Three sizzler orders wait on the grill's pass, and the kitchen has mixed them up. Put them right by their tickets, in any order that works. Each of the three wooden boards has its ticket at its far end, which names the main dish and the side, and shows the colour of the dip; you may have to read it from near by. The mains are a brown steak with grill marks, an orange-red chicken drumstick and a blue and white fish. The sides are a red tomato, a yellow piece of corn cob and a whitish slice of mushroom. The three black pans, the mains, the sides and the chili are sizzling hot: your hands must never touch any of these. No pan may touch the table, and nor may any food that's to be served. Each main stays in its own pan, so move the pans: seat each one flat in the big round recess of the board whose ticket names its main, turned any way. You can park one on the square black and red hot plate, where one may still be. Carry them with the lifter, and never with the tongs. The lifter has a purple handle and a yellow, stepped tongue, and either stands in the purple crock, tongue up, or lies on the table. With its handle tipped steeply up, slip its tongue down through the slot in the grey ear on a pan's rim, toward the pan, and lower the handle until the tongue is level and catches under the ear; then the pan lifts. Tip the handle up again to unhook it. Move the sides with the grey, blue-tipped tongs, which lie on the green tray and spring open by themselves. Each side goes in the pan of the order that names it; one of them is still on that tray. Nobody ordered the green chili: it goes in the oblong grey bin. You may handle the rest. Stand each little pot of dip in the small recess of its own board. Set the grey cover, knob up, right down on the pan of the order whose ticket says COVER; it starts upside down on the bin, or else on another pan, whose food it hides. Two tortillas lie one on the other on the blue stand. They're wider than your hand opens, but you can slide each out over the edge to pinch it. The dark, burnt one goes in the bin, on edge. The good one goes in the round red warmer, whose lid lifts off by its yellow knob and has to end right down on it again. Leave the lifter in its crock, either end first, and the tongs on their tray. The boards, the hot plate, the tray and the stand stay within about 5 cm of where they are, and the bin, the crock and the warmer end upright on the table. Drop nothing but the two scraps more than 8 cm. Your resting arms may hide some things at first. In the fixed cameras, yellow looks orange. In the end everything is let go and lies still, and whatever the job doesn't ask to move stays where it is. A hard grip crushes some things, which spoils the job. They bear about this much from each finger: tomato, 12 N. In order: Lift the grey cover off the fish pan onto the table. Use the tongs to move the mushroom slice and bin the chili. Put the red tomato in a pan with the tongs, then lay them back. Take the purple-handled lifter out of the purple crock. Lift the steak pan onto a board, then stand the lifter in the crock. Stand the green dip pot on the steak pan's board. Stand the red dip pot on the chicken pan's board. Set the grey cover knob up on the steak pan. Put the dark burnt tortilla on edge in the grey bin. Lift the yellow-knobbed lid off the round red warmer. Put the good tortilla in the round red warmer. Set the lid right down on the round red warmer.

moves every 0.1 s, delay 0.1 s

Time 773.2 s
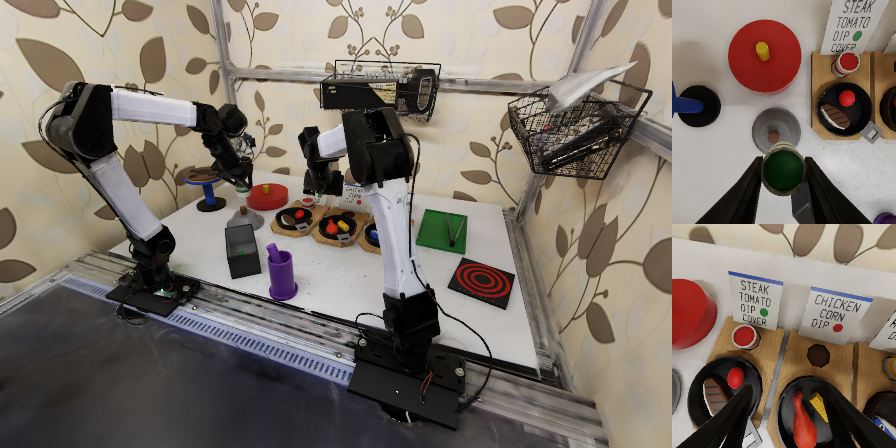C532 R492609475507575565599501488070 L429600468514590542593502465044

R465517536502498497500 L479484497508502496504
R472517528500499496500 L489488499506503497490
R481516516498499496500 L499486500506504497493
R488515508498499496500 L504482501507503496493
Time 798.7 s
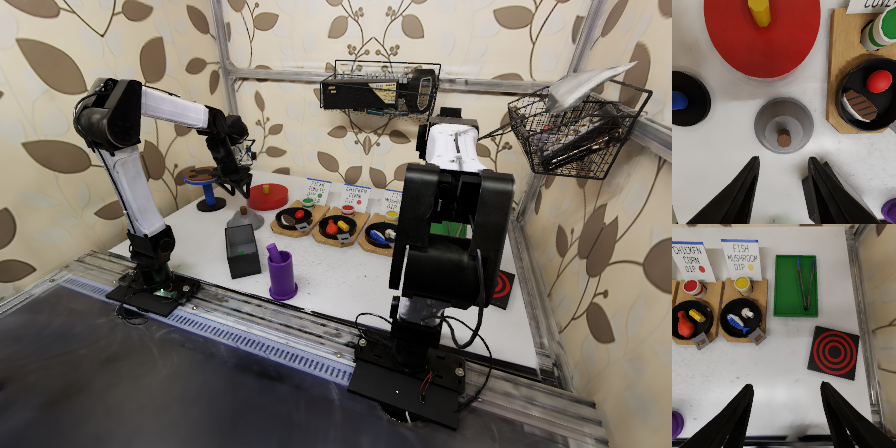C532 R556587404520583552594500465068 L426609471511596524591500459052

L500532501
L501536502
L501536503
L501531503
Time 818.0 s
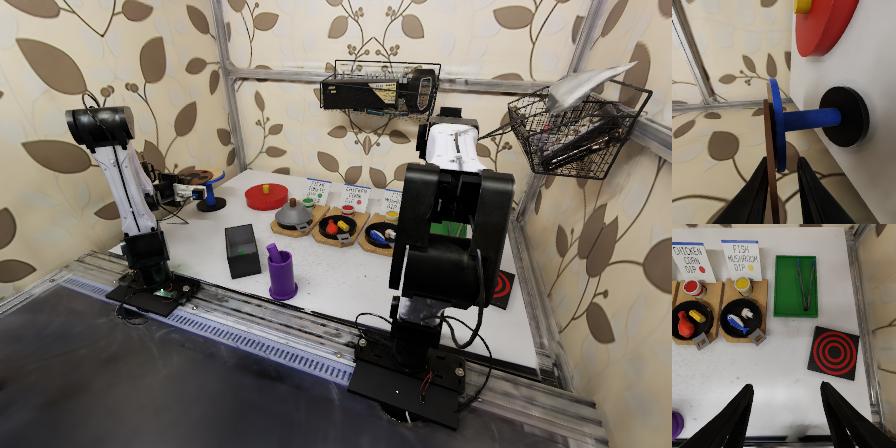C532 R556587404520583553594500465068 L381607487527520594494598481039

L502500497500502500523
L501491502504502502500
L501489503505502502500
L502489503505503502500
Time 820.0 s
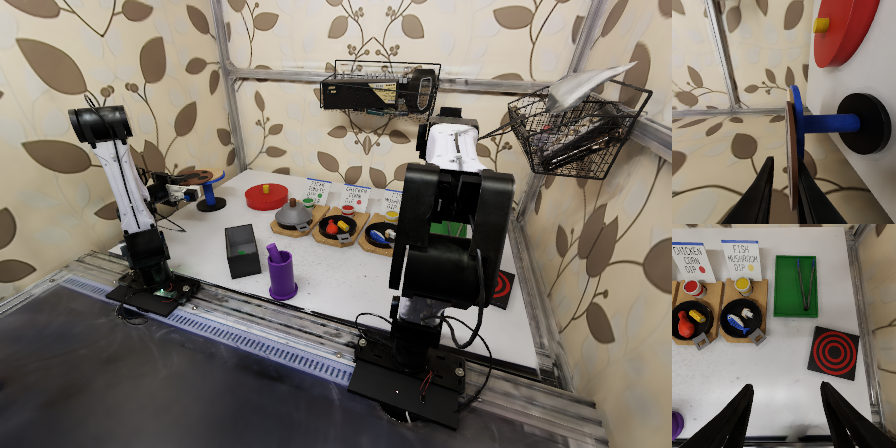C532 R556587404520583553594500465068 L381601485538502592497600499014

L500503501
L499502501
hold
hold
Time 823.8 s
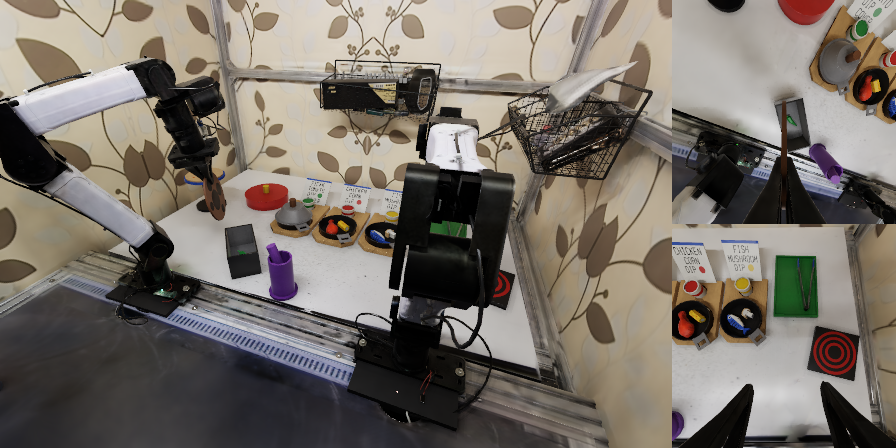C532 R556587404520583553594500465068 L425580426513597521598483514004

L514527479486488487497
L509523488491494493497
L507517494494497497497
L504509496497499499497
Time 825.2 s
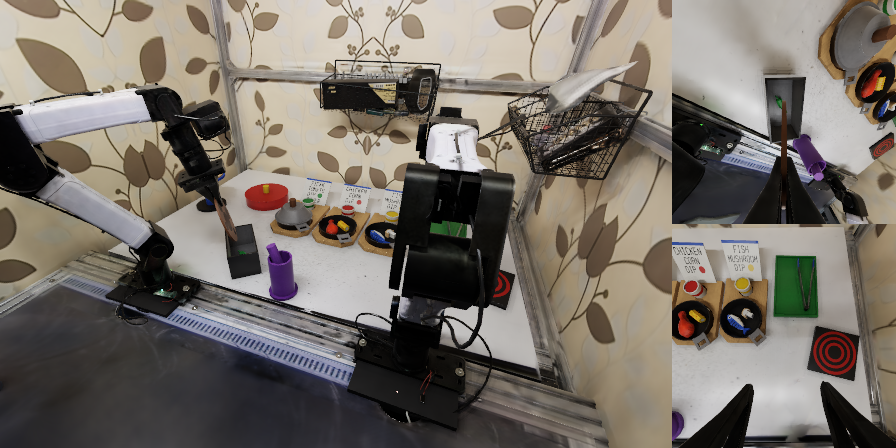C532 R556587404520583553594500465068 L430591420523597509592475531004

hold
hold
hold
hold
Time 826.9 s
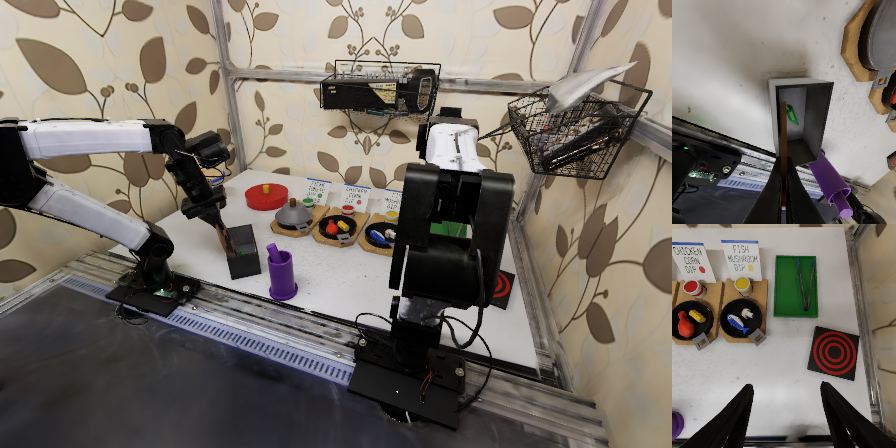C532 R556587404520583553594500465068 L428608419524597510592475530004

L502504502
L501502501499499500531
L501502501499499500531
L501502502499499500521
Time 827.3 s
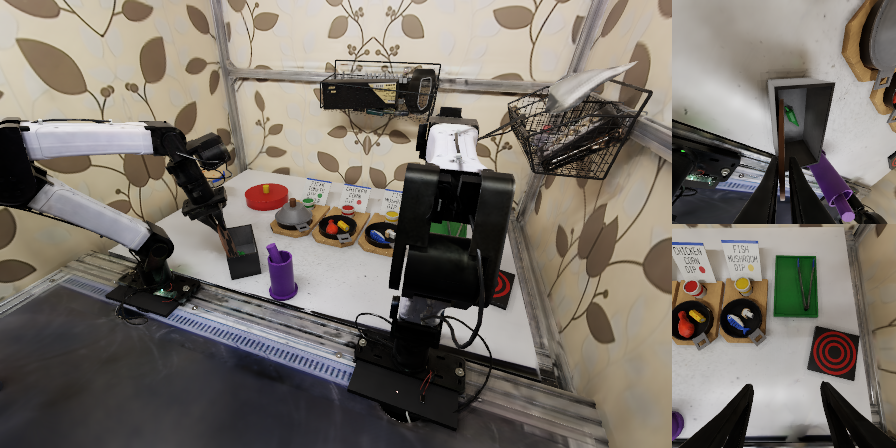C532 R556587404520583553594500465068 L428609419524597509592474530023

L501502502
L501501502
hold
hold
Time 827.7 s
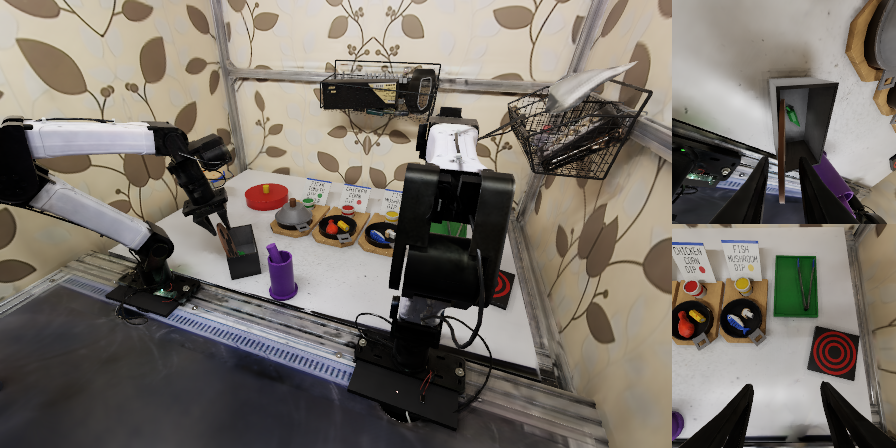C532 R556587404520583553594500465068 L428609419523597508592476531034

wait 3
L501494501503500497500
L501488501506500493500
L499480499507500493500
L497475497505500494500
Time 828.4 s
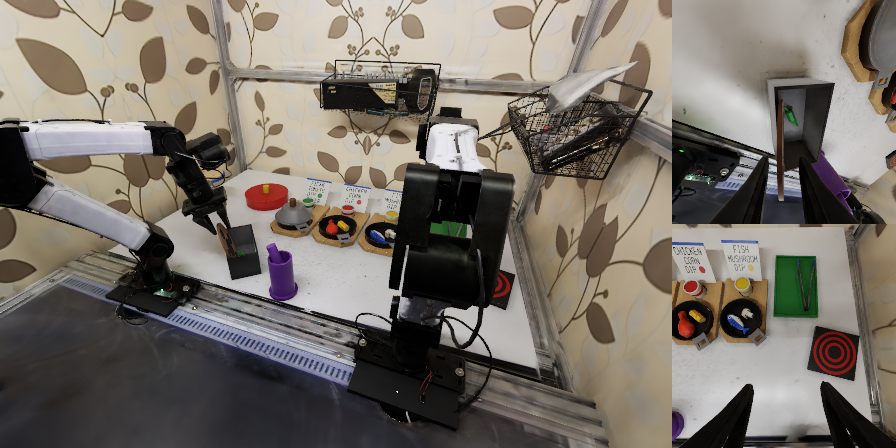C532 R556587404520583553594500465068 L428608419526596511591472530034

L493472496499500502500
L492467495494500507500
L493466502495502508518
L493468507496503508518
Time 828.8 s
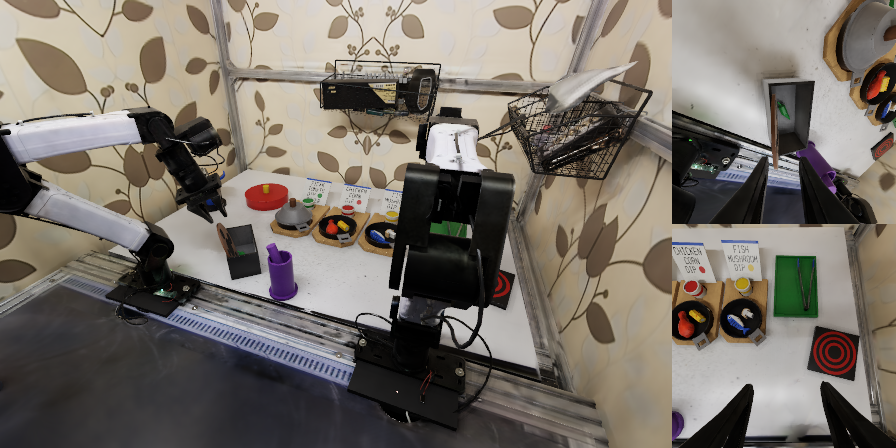C532 R556587404520583553594500465068 L428598419528595512591470530038

L495477522499507507510
L498485534501510506500
L502497552504515506500
L506505563506519506500
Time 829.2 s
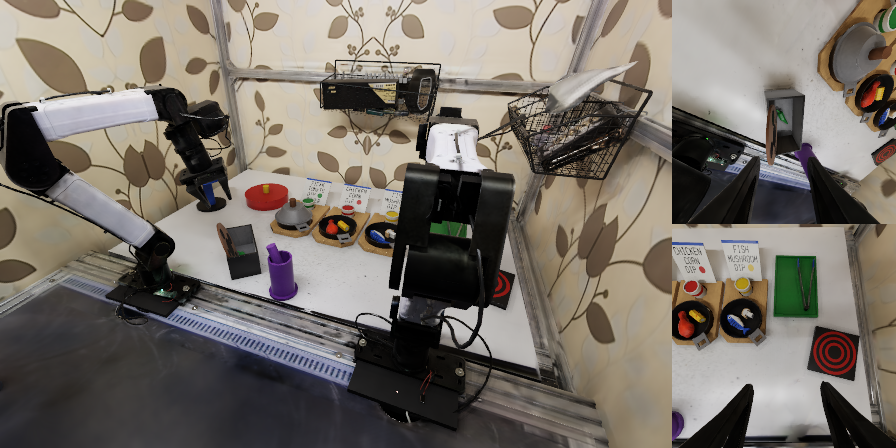C532 R556587404520583553594500465068 L427592429520597509593478529051

L511509573509522505500
L514509580511523504500
L516507584513524503500
L515507586513523504500
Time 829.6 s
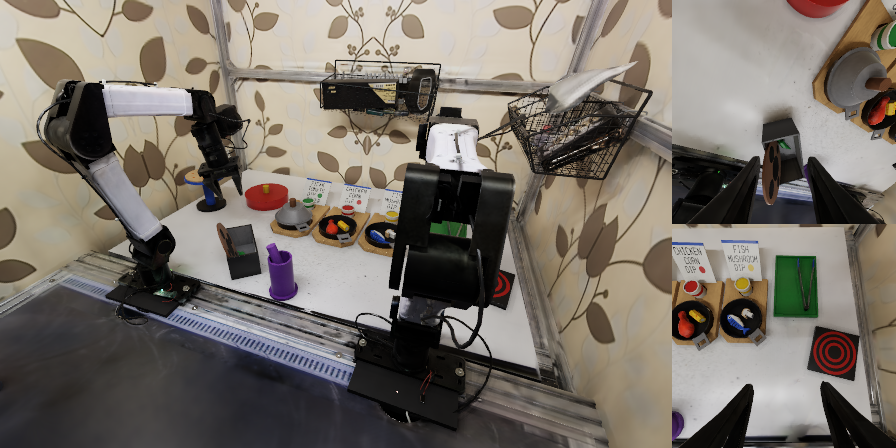C532 R556587404520583553594500465068 L429598450515599507598484514051

L513508586514522505500
L512508586513522506500
L511509585513521506500
L511509585512521506500
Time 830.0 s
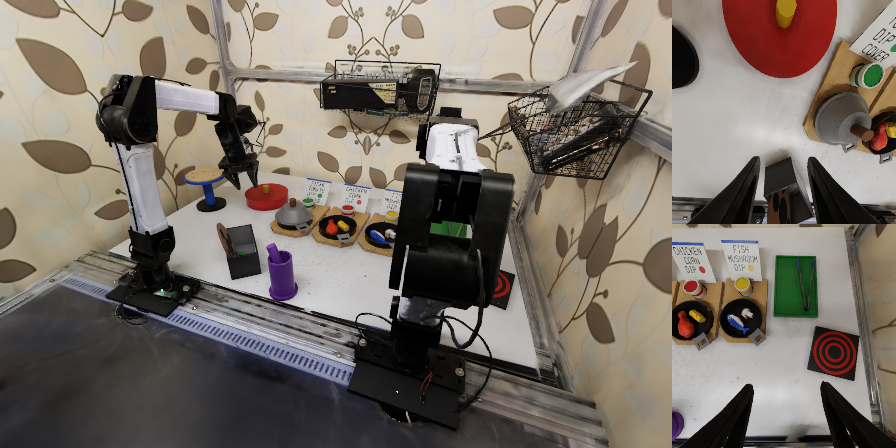C532 R556587404520583553594500465068 L433603476513598513599488493051

L509510579511519506500
L508509573510518507500
L506508560508515506500
L505506549507513506500
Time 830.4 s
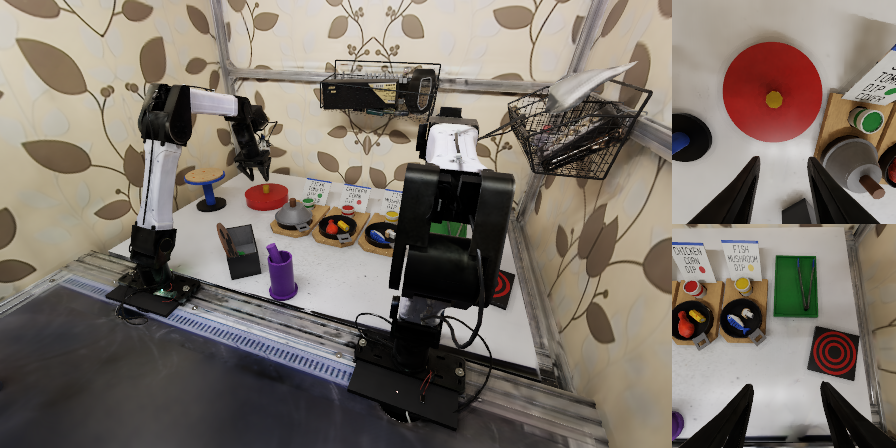C532 R556587404520583553594500465068 L436608501511597520597494476051

L502504532504510505500
L500503521502508504500
L499502510501505503500
L498502504500503503500
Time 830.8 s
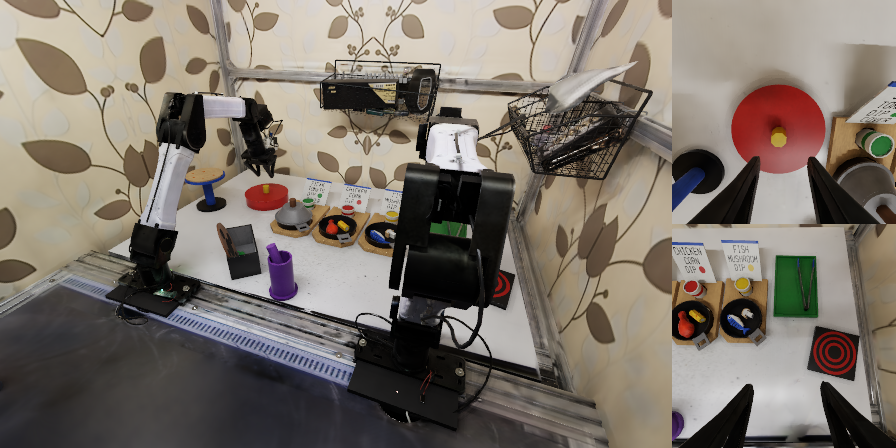C532 R556587404520583553594500465068 L438609512511596524594498466051

L499502502
L499501502
L500501503
L500501503
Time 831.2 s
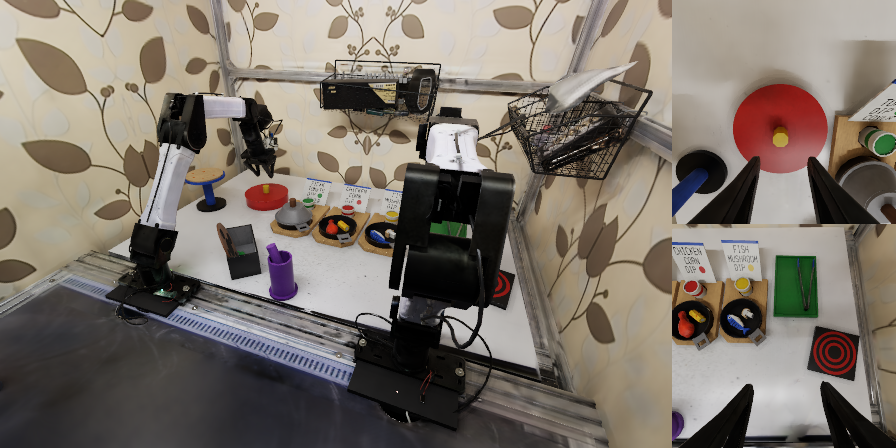C532 R556587404520583553594500465068 L437609512510597524594499465051

L500501503
L500502501
hold
hold
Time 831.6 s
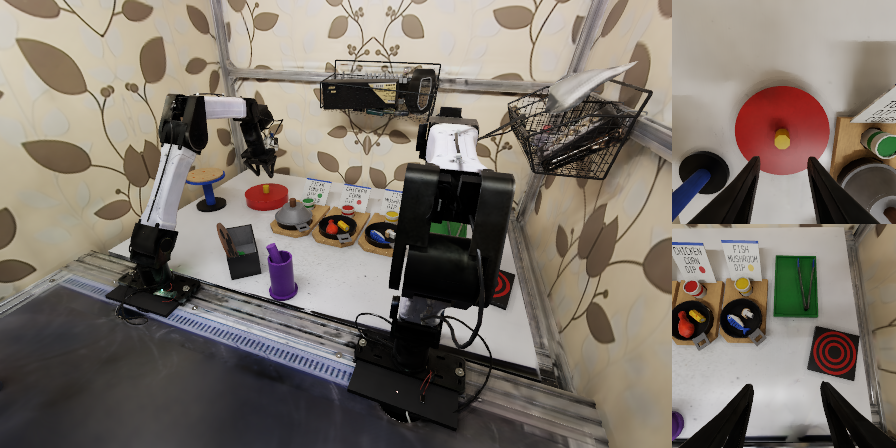C532 R556587404520583553594500465068 L437609512509597524594500465051

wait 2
L501502500
L501505500
L500513501
L500521502
L499531503
L500534504
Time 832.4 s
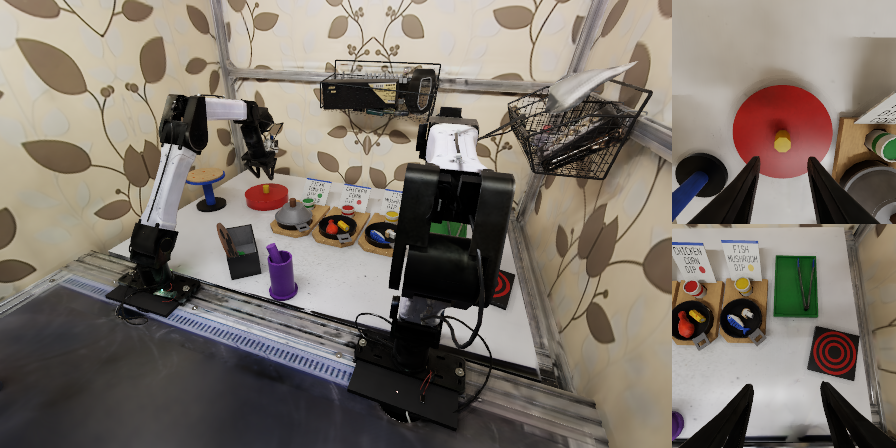C532 R556587404520583553594500465068 L437612512509597523594500465051

L500532506
L500528506
L500519506
L500513505
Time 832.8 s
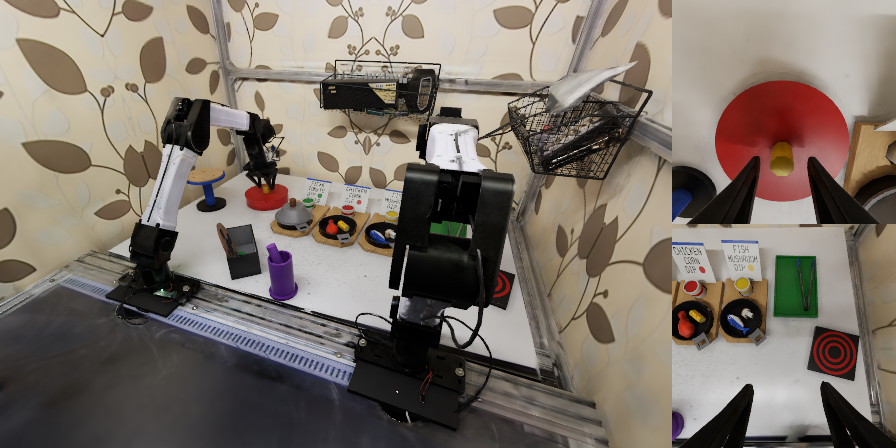C532 R556587404520583553594500465068 L437622512508597522593500464051

L499508504
L499506503
L498506501
L498506500
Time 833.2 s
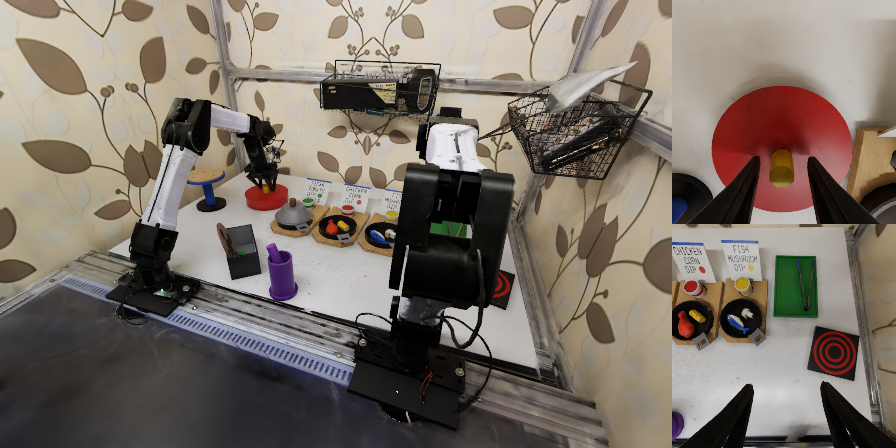C532 R556587404520583553594500465068 L437623513509597524593500464051

L498506500500499500461
L498506499500499500461
L498505499500499500479
L498505499499499499491
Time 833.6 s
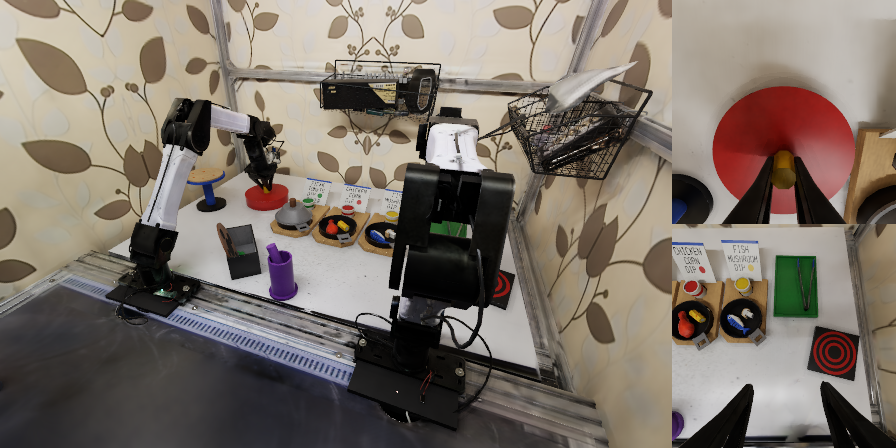C532 R556587404520583553594500465068 L437623514509597524593501464022

L498505499499499499491
L498505499499499499491
L498505499
L498505499
L498505499
L498505499
L497505499
L498505499
L498505499
L498505499
L498505499
L498505499
L498505499
L498505499
L498505499
L498493500502499499490
L499481502505499498490
L499469503507500497490
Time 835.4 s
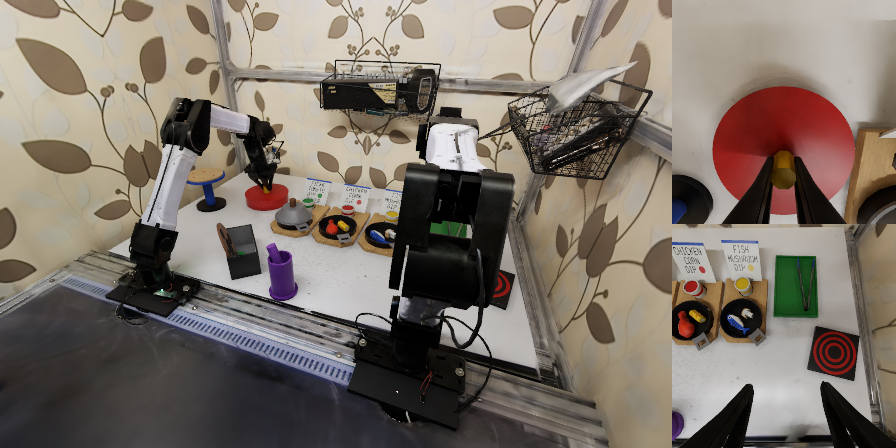C532 R556587404520583553594500465068 L437623514509596525593500464022

L500458504509500496490
L499452501508499497490
L500447499507500497490
L498451489503500498490
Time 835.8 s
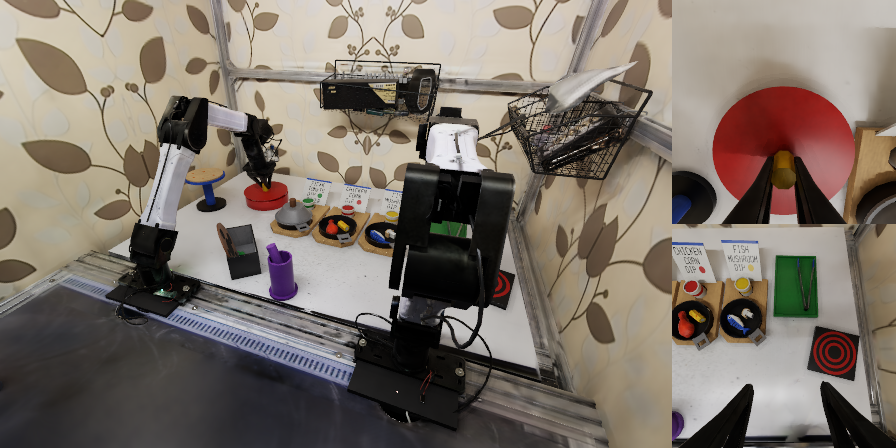C532 R556587404520583553594500465068 L437620513510596527594500465022

L495456481500500499490
L489461463
L484465447501500499490
L479469432
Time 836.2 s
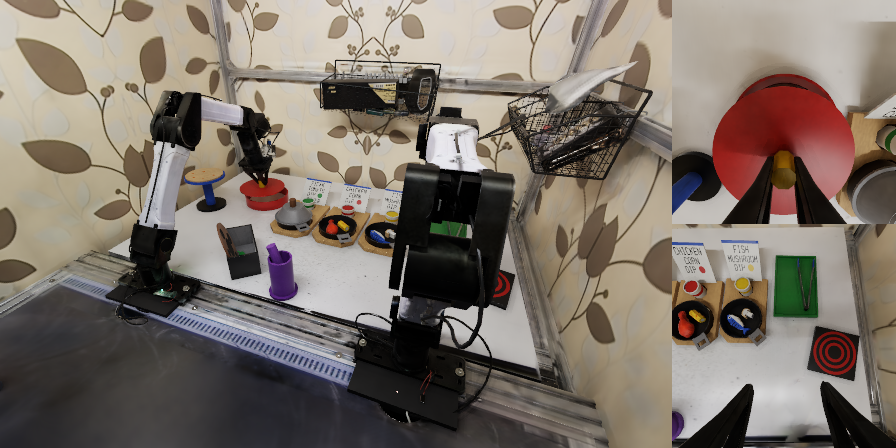C532 R556587404520583553594500465068 L434615506509597524594500465022

L479470433505500498490
L480473436507501497490
L481477438508501497490
L484486448508501497490
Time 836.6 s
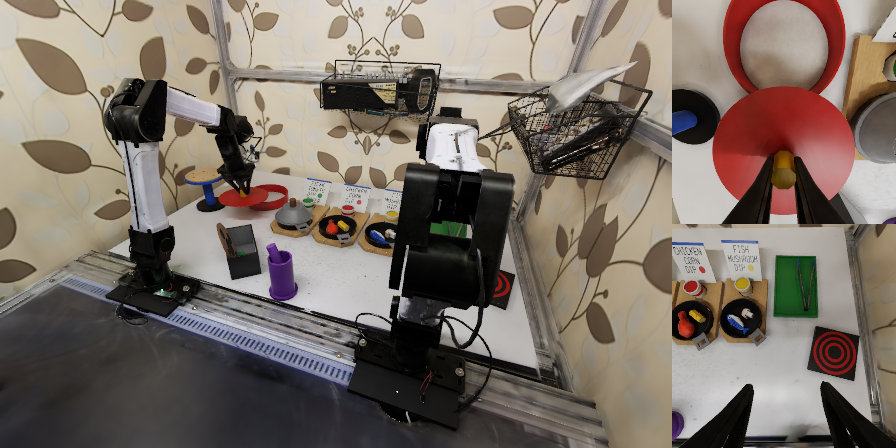C532 R556587404520583553594500465068 L425612480508598520594500465022

L487494456507500497490
L493508475506500498490
L498519487505500498490
L501524498505500498490
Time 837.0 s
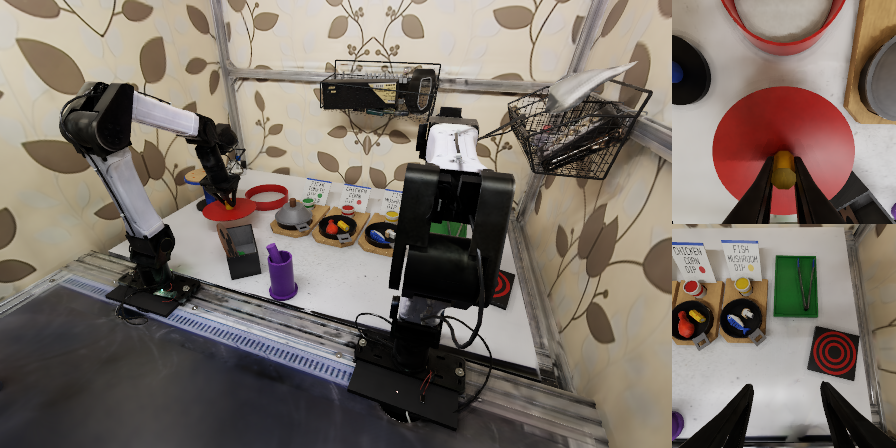C532 R556587404520583553594500465068 L419615464508597521593500464022

L503525503504500498490
L505517509505500498490
L506513511505500498490
L506508511506500498490
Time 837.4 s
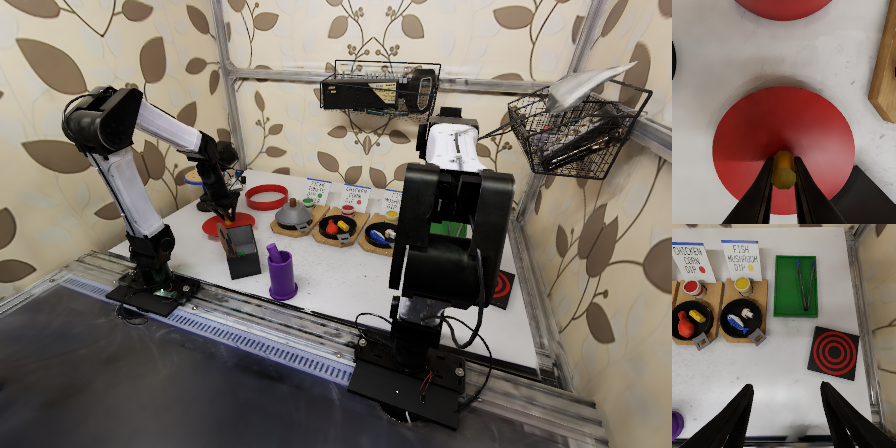C532 R556587404520583553594500465068 L418626461508598519593500464022

L505506510506500498490
L505504509505500498490
L504503508504500499490
L504500506503500499490
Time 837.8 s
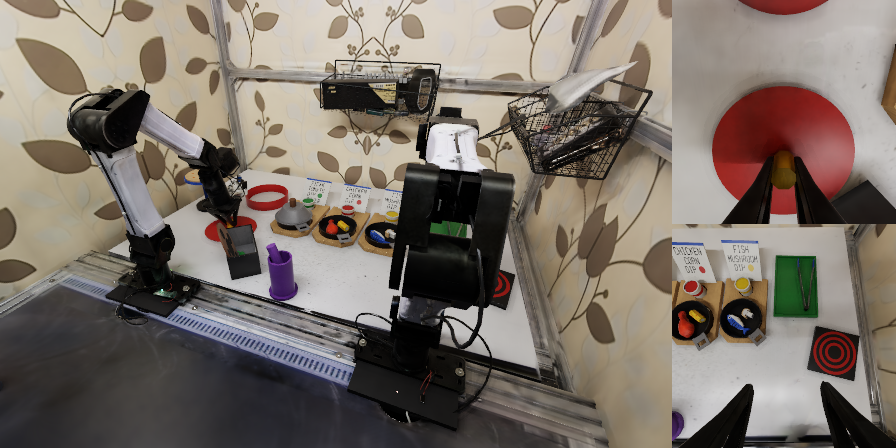C532 R556587404520583553594500465068 L418630462509597522593500464022

L503500503
hold
hold
L501499499500500500531
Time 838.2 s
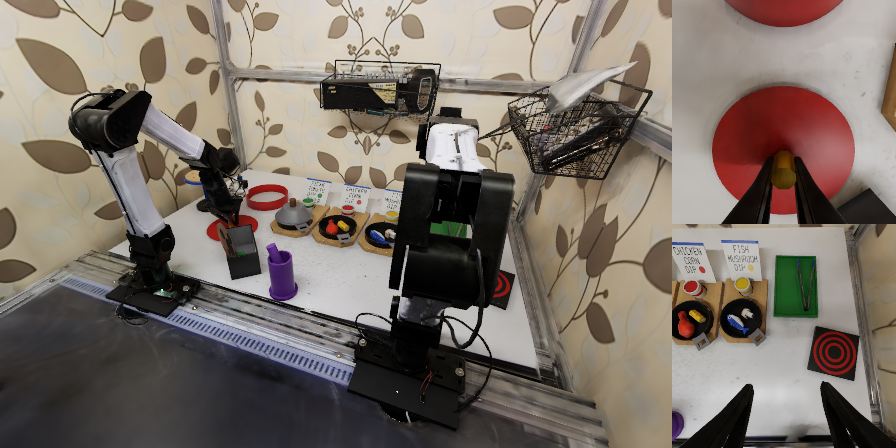C532 R556587404520583553594500465068 L419630464509597524593500465022

L501499499500500500531
L501499499500500500520
L501498500
L501498500
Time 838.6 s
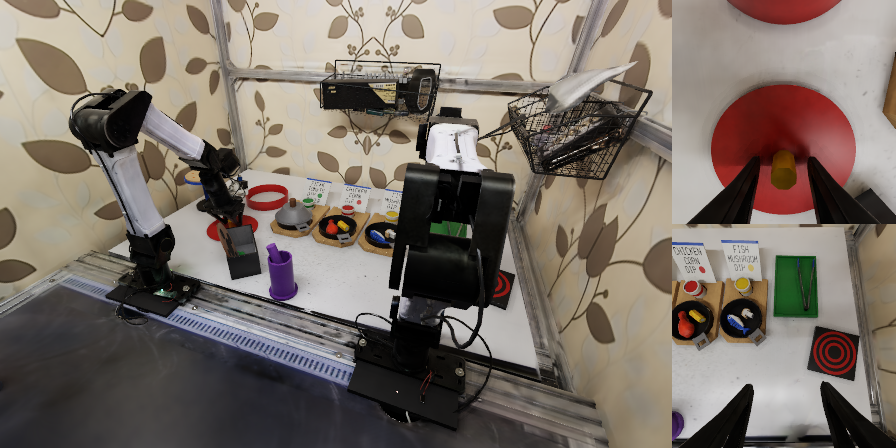C532 R556587404520583553594500465068 L419631463509597524594500465052

L501498500
L501498500
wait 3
L500498501
L500498501
L501498502
L501498502
L501498502
L500498502
L500498502
L500498502
L500498502
L501490504504500498500
L502482506507500497500
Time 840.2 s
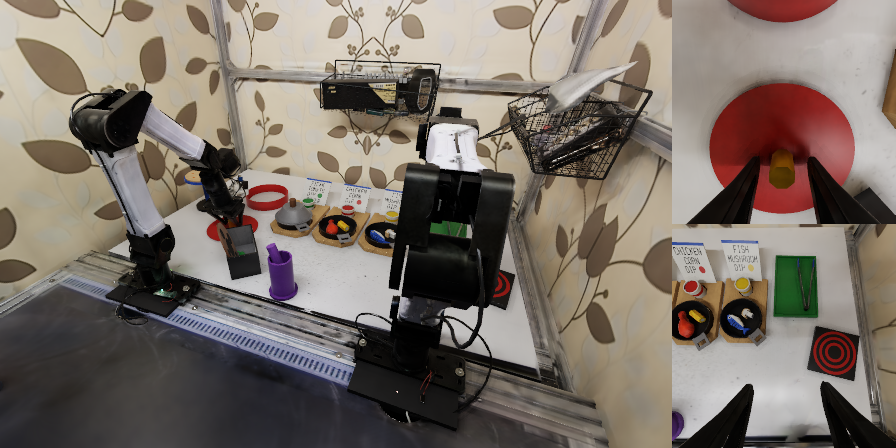C532 R556587404520583553594500465068 L419631463509597524594500465052

L503474507509500496500
L503472507509500496500
L499480501501501500500
L496488496494501503500
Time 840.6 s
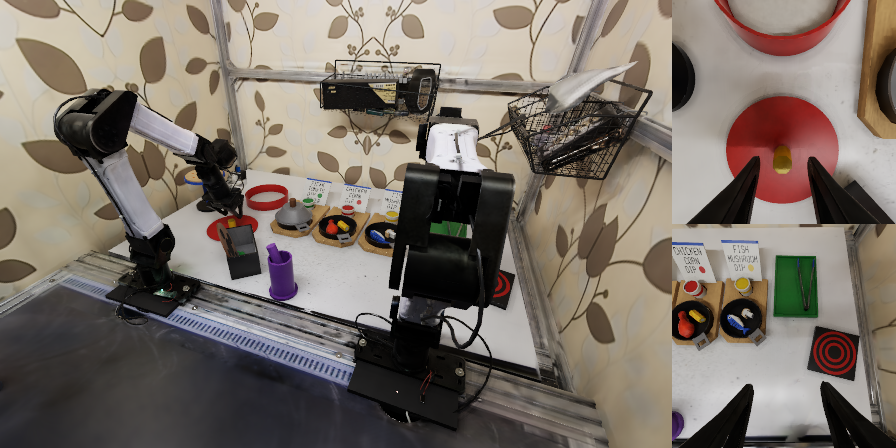C532 R556587404520583553594500465068 L420622465512594533594500465052

L488481495499506508518
L480473496506511512518
L471465498516518517510
L465457504523523519500
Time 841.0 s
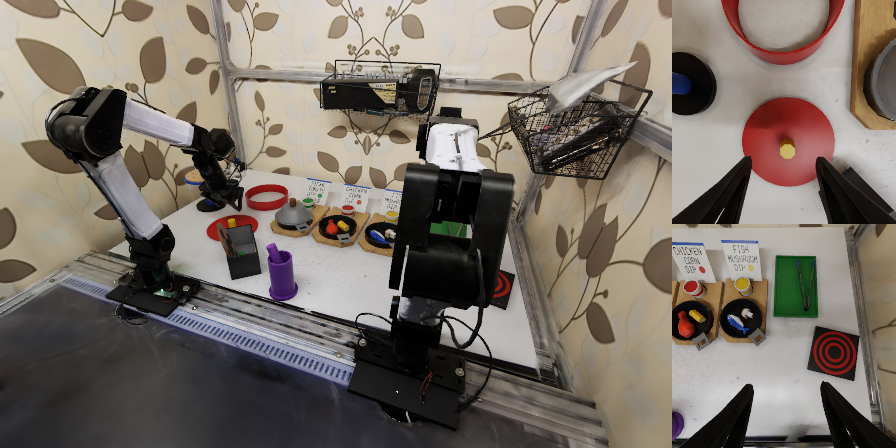C532 R556587404520583553594500465068 L418614466509593536591507459069

L462457507526526522500
L462464507526527525500
L465472510526529527500
L467475513527530527500
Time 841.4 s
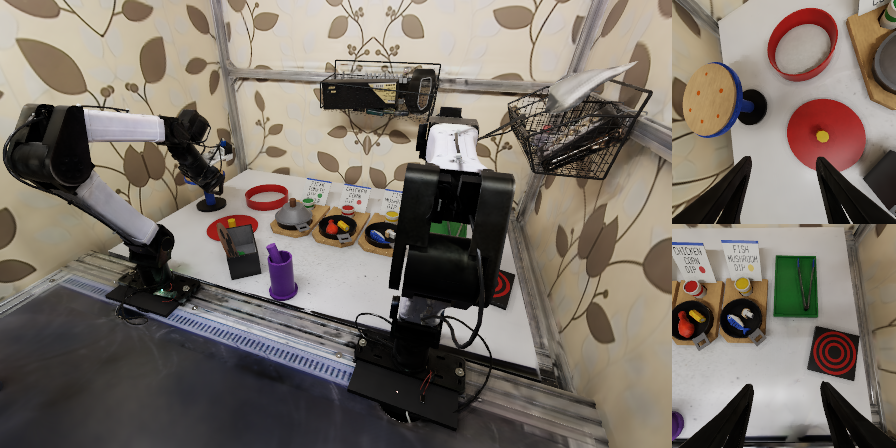C532 R556587404520583553594500465068 L406599467503580559577536447069

L469482516529531526500
L474486518530533526500
L479500520530535525500
L483509523529537524500
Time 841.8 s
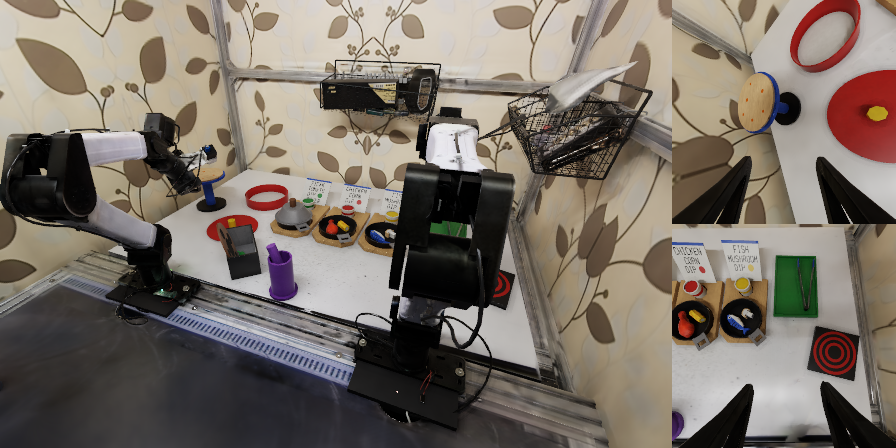C532 R556587404520583553594500465068 L392595468500564577553565446069

L484512523532539524500
L486507523536540524500
L488502522539541524500
L490496520542542526500
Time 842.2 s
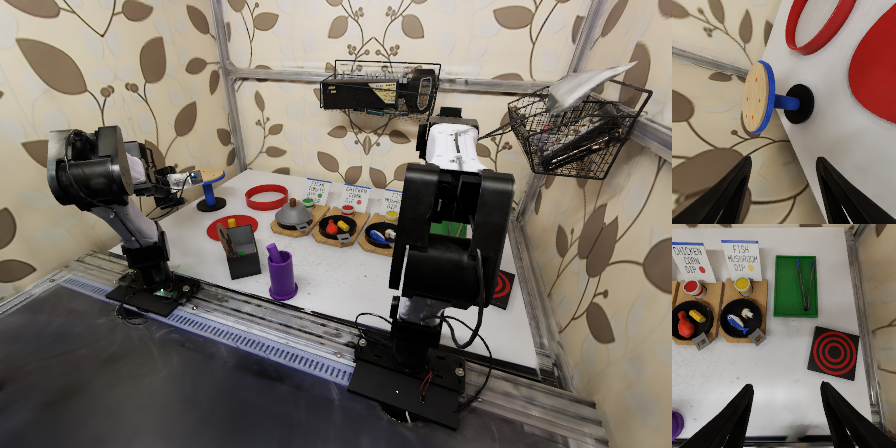C532 R556587404520583553594500465068 L380607472511549586527582449069

L500487522539536523500
L509480523535530521500
L517476520527522516500
L515479516519514512500
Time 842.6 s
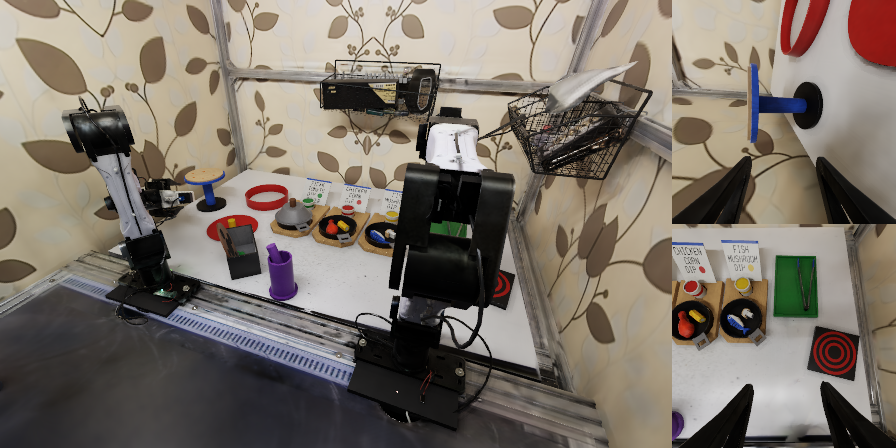C532 R556587404520583553594500465068 L376612478530531590503594467069

L511482510513509508500
L507489505508506504500
L505495501505504502500
L505499500503504501500
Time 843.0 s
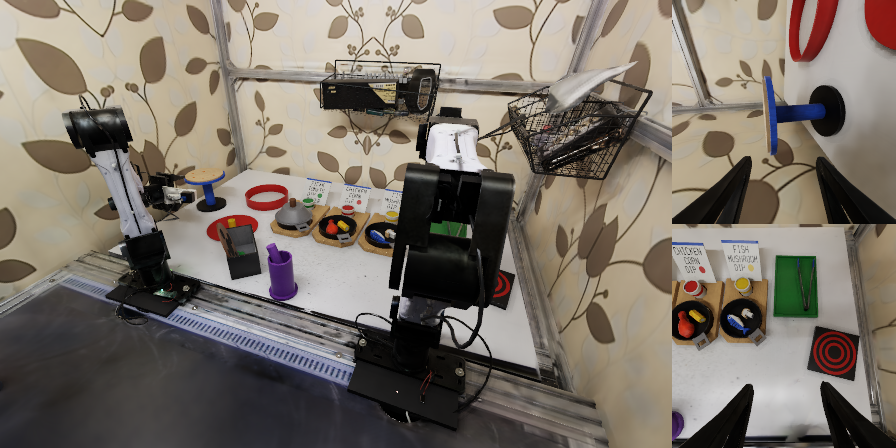C532 R556587404520583553594500465068 L378607482534523591494597478069

L505500499502504500500
L506501499502504500500
L505501499501503500500
L504500499
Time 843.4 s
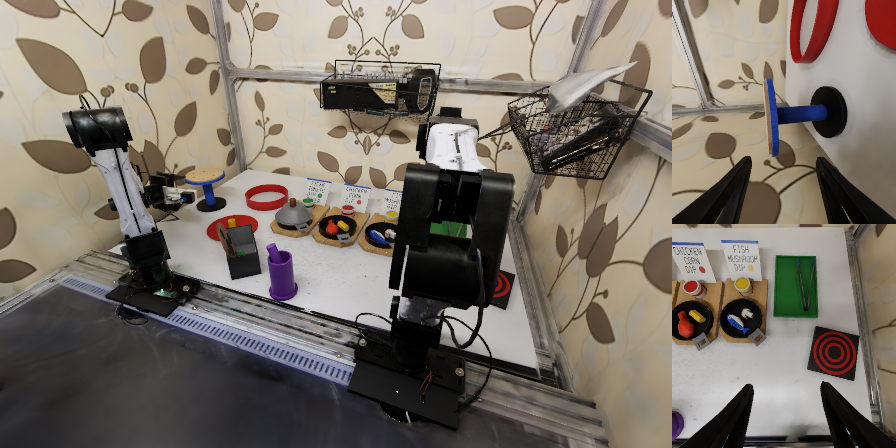C532 R556587404520583553594500465068 L379607482535521591493598480069

L503500499
L501501499
L501501499
hold
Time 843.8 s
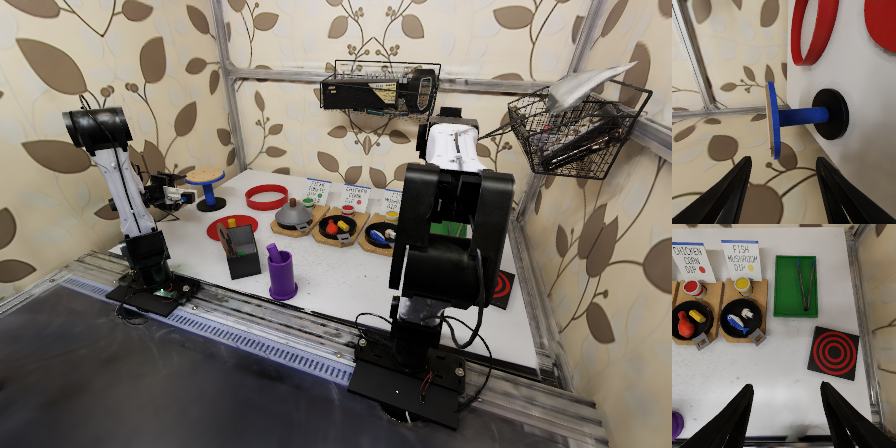C532 R556587404520583553594500465068 L379606482537520591492598481069

L500502499
L500502499
L500502499
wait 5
L501501504
L503501508
L507502519
L508502529
L507499537
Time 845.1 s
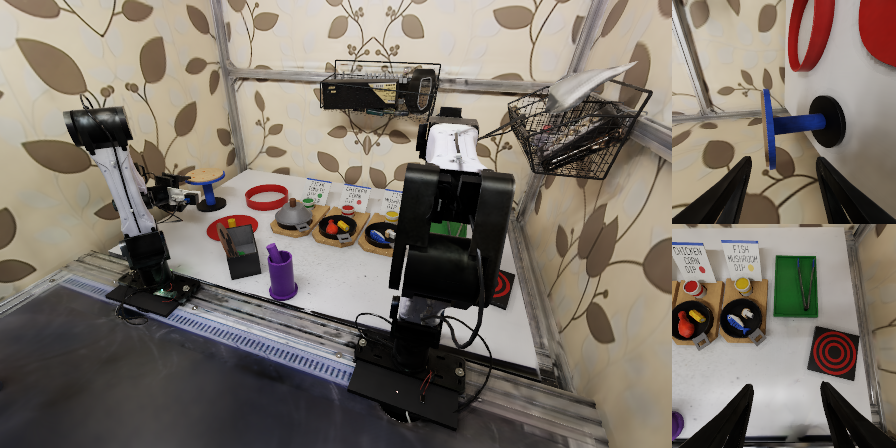C532 R556587404520583553594500465068 L383609484539522589492597479069

L504496540503496500500
L500495534503495500500
L497495527503495500500
L494493517503495500500
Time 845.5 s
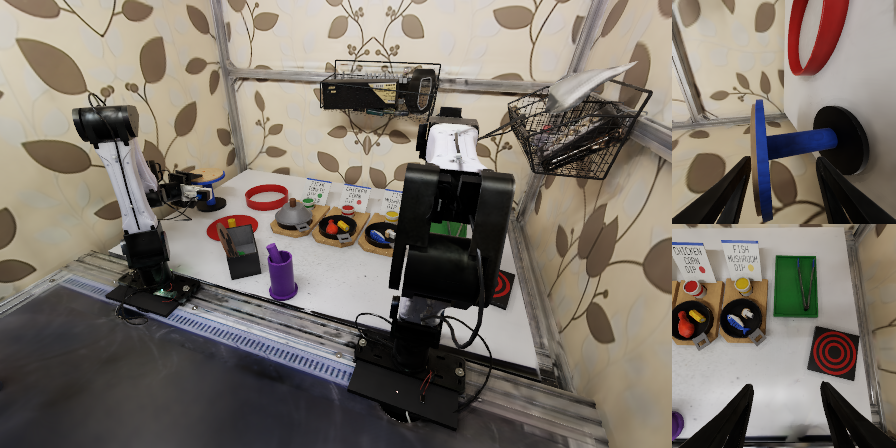C532 R556587404520583553594500465068 L387610493540523589492597478069

L493493511503496500500
L494493508502497500461
L495494507502498500461
L495496507501498500479
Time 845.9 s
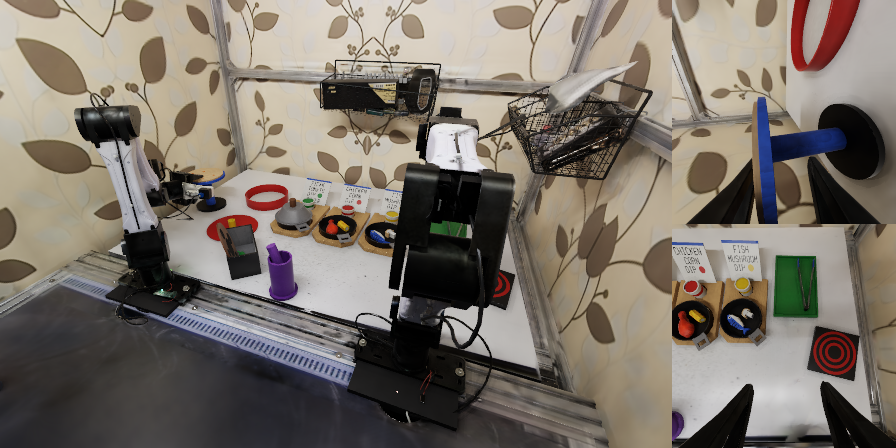C532 R556587404520583553594500465068 L387608496539520590491598482042

L496506502497497498500
L496506502497497498500
L497506502497498498500
L495506501497497499500
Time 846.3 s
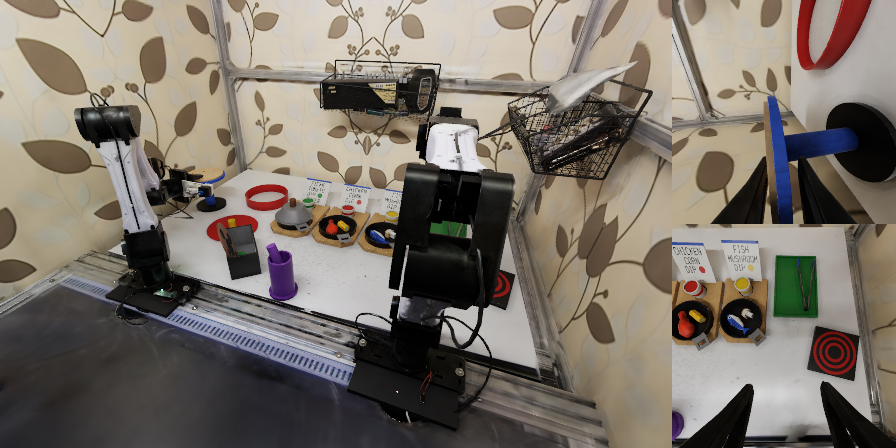C532 R556587404520583553594500465068 L387607497539519590491598483031

L495506499498497499500
L495506495498497500500
L495505492498497500500
L495506487498496500500
